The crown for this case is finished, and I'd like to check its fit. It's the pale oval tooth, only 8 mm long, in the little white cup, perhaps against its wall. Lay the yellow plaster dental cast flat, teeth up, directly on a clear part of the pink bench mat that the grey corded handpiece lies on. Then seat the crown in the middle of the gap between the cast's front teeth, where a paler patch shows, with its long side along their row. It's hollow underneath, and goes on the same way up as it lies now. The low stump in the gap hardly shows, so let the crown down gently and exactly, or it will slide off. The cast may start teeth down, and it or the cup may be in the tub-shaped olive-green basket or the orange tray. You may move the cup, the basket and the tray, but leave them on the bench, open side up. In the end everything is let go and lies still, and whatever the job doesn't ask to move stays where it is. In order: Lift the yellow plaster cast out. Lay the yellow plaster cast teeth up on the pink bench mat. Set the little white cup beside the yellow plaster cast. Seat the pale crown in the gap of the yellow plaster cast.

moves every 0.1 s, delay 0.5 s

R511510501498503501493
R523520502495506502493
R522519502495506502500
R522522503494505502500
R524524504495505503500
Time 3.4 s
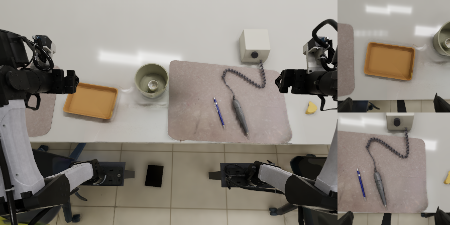C573 R595641319501588547600500497092 L417640321500588548600502497092

R529529504494507503500
R520522503495504503500
R520522503495504503492
R524523503495505503492
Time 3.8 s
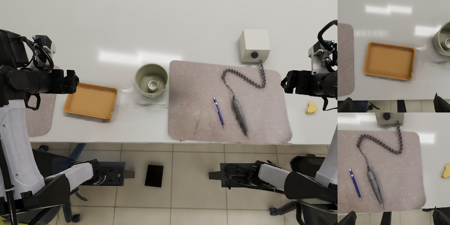C573 R602646319504591542599501488086 L417640321500588548600502497092

R530529503493507504500
R521524503494504503500
R521523503495504503495
R525523503495505502495
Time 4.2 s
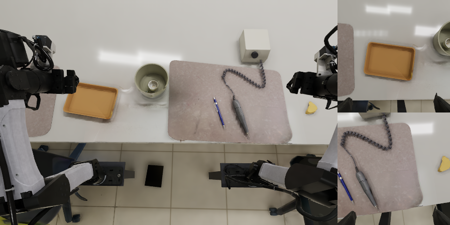C573 R611654320505593536598502479082 L417640321500588548600502497092

R531529502493508503500
R523524501494505502500
R524523501494506502500
R527523502494507501500
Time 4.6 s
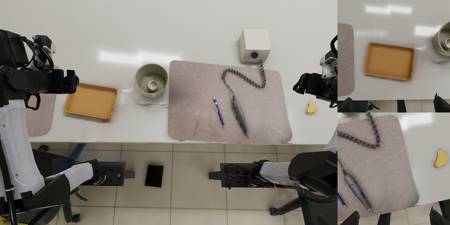C573 R619662320505596529596504471076 L417640321500588548600502497092

R534528503493509502500
R527520503495507501500
R529516505496507500492
R532514507497508499492
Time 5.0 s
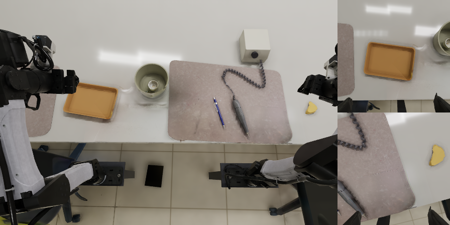C573 R628670320503597522593505464074 L417640321500588548600502497092

R538520507496510499500
R529517505496508499500
R530517504496508499500
R533516506496509499500
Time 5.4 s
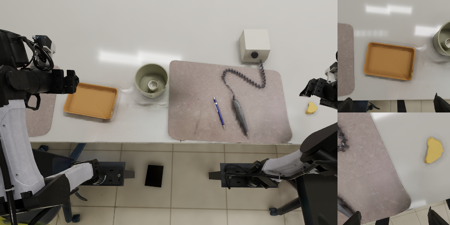C573 R635680320500599513590505457070 L417640321500588548600502497092

R537520505495511500500
R529518503495509500500
R523516502496507500500
R519513502498506499500
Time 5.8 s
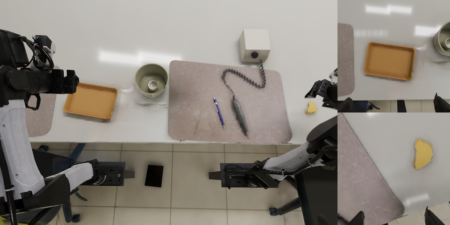C573 R644687320499600508586504450067 L417640321500588548600502497092

R518513502498505499500
R515513501498505499500
R515511503498504499500
R512505503499503499500
